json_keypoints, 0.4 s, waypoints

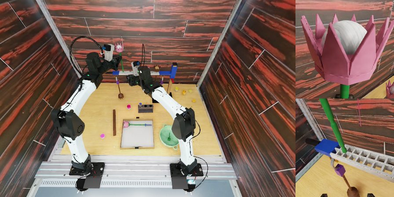R 502 63 330, 70 64 -31, 58 -77 -27, 39. L 560 123 439, 81 -59 2, -59 -81 -1, 8. Camera -112 -47 859, 63 -2 -78, 0 -100 2
{"right": {"points": [417.0, -13.4, 366.9, 484.4, 86.1, 337.9, 518.6, 40.7, 322.1]}, "left": {"points": [463.2, 194.3, 436.6, 551.8, 112.2, 438.8, 568.2, 134.7, 439.1]}}

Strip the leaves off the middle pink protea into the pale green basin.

{"right": {"points": [416.9, -13.4, 366.9, 484.2, 86.3, 338.0, 518.8, 40.4, 322.0]}, "left": {"points": [466.6, 193.3, 423.4, 556.2, 112.6, 421.1, 570.9, 132.8, 421.0]}}
